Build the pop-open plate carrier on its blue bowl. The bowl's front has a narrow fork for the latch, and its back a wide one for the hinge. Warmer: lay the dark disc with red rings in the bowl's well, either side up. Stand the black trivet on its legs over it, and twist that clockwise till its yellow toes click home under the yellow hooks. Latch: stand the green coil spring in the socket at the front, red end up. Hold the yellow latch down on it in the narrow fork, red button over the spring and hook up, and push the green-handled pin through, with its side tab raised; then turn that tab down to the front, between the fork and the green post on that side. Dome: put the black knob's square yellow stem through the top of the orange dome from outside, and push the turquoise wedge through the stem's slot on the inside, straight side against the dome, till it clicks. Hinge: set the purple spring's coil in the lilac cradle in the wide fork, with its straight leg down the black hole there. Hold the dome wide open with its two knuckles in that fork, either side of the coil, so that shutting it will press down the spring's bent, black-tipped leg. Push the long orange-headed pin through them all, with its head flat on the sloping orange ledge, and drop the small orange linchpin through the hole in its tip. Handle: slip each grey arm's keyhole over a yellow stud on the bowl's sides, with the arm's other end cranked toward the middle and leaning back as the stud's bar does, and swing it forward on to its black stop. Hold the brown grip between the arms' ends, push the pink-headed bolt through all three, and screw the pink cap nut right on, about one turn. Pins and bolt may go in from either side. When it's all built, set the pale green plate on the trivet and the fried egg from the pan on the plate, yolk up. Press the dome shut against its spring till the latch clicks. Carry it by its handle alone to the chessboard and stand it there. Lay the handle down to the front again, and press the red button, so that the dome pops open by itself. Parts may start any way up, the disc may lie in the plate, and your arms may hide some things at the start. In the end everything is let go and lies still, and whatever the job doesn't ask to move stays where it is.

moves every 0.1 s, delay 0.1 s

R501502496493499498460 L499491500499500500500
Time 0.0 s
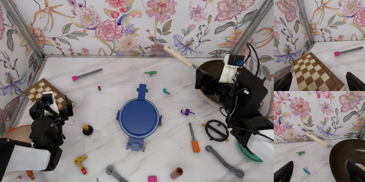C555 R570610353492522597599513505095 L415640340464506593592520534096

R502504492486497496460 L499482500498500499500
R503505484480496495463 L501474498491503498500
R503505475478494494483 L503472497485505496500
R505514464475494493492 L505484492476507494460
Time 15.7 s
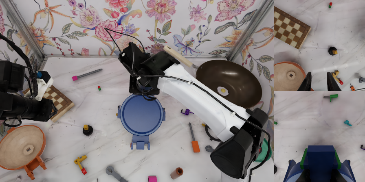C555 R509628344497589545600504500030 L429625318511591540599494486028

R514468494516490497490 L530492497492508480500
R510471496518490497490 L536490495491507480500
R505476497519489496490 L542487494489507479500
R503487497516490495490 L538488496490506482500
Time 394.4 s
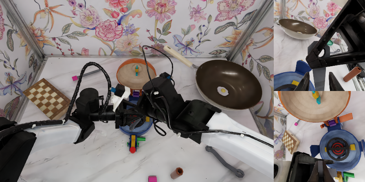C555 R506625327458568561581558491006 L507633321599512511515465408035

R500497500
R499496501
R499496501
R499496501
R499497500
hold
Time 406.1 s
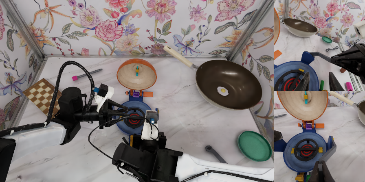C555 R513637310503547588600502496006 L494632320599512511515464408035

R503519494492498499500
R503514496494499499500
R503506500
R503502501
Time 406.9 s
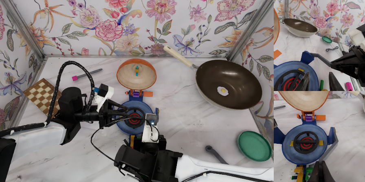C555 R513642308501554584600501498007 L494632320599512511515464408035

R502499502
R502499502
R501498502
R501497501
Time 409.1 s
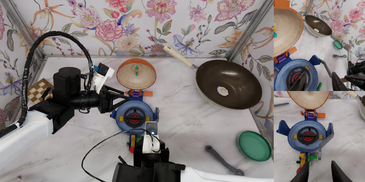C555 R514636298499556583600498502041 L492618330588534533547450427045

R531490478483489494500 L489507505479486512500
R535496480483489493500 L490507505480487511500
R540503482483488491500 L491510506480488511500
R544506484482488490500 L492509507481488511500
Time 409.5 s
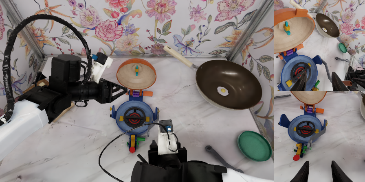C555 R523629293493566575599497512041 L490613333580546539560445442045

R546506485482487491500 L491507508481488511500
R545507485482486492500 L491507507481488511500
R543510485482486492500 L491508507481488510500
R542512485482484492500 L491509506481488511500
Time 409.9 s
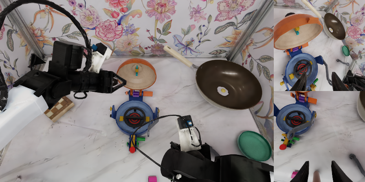C555 R540629292491576564598494521041 L488607338570557542571444457045

R540514485481483492500 L490510505480487511500
R538515485481482492500 L491509505481488511500
R535515485481480493500 L491511503481488511500
R533517485481479494500 L491513501480488511500
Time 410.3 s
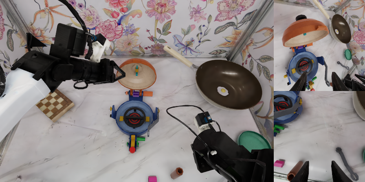C555 R554630291493584554596490527041 L487604341563566542578445470045

R530517485482478496500 L491515500480488511500
R527519485482476498500 L491516498480487512500
R525519487482475499500 L491517496480487512500
R522519488484474500500 L492518495480487512500
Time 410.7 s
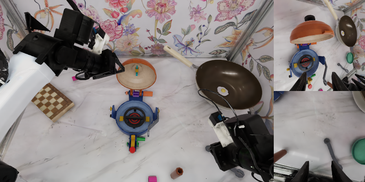C555 R570635291498592540593488534041 L486602344553575540584448486045

R518522491484473501500 L492520494484491509500
R517526493484474502500 L492522493487494507500
R516526495486476503500 L493522493489496506500
R514529497487477503500 L495519495492498505500
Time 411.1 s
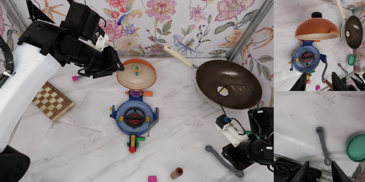C555 R581642289499598521587490548041 L485602343546581537587451497045

R511529499489478503500 L497517497493499504500
R509528502491481503500 L498515498494499504500
R504518504496486503500 L499514499495499503500
R501516504500491503500 L499509500497500502500
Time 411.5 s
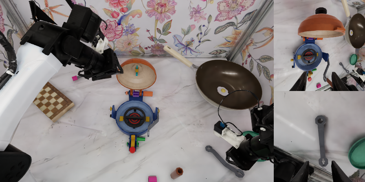C555 R588653288498600503578500563041 L484606343543584533589454501045

R499514504503494503500 L500502499
R498516502502497504500
R498514503502498504500
R498511504502499504500
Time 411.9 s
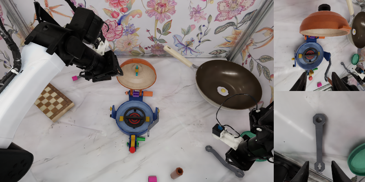C555 R589658288499600504575498566041 L484607342542585532589455502045

R496510503502499504500
R495510502502499504500
R494510502501499505500
R494510502501499505500
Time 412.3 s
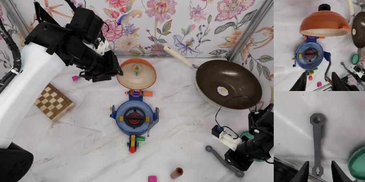C555 R590661289499600504574498567041 L484607342542585532589455502045

R494507502501500505500
R494504501501500505500
R493502501501500505500
R493501500501500505500
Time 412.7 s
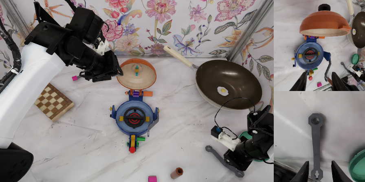C555 R590662289499600505574498567041 L484607342542585532589455502045

R493501500501500505500
R492501499501500505500
R492501499501499505500
R493500500501499504500
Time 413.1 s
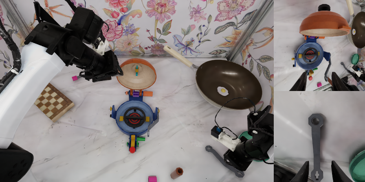C555 R590663289498600505575498567041 L484607342542585532589455502045

R496500500
R498499500
hold
hold
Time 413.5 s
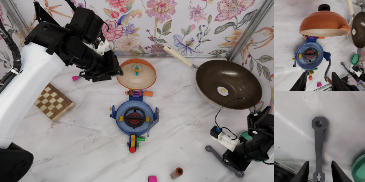C555 R589663289495600506574500567041 L484607342542585532589455502045

hold
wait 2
R500504505502500499500
R501508510504500499500
R501512511505500499500
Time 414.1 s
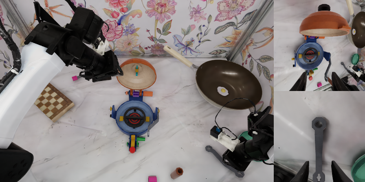C555 R589664289495600506574499567041 L484607342542585532589455501045

R502515512505501498500
R501516510503501499500
R500516508
R500511507
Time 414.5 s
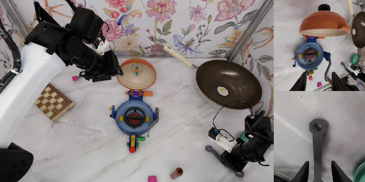C555 R589668290495600508574498567041 L484607342542585532589455501045

R500509505501500500500
R500508504
R499508502499501500500
R498508500
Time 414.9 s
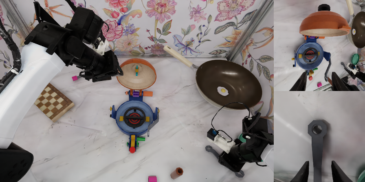C555 R588670290495600508574498567041 L484607342542585532589455501045

R498508499498500500500
R498507498
R498505498498500501500
R499503499
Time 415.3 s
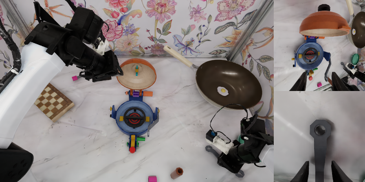C555 R588672289495600506574500568041 L484607342543585532589455501045

R499503500
R499503500
R499503500
R499502501
R499502501
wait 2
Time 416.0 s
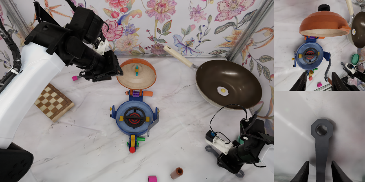C555 R588673289494600505574501568041 L484607342543585532589455501045

hold
hold
hold
hold
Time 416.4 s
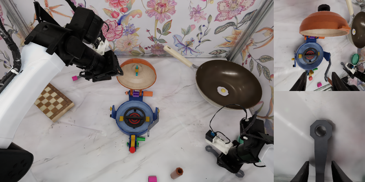C555 R588673289494600506574500568041 L484607342543585532589455501045

R500500500499501500460
R500500500499501500460
R500500500500501499481
R500500500500500499485
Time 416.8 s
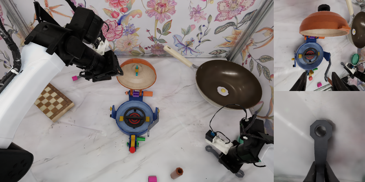C555 R588673289494600506574501567015 L484607342543585532589455501045

R500500500500500499485
R501500499500500500485
hold
hold
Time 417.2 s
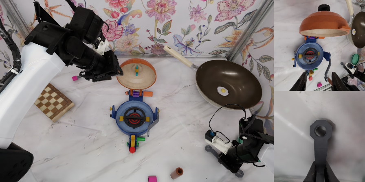C555 R587673289494600506574501567016 L484607342543585532589455501045

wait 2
R499484502
R497468504
R493446509502501507490
R489432513505502514490
R479429511504502521490
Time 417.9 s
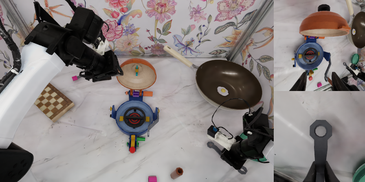C555 R587660294491599510574500567016 L484607342543585532589455501045

R471431508503500526490
R460435509502498528490
R453438512502497530490
R446443517503498530490
